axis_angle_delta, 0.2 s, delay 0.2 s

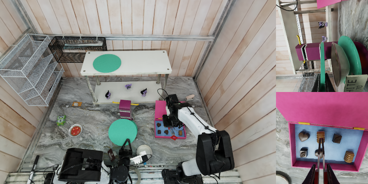R 270 -265 87, 16 0 -99, 2 -100 0, 20. L 163 -19 110, 99 -15 -1, 0 6 -100, 6. Camera -118 -57 882, 63 -2 -78, -2 -100 1

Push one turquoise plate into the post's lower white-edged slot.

right position: 0.0 0.0 0.0; gripper: 1.3
left position: 0.1 -0.1 0.3; rotation: -1.00 0.03 0.02 1.3; gripper: 0.0
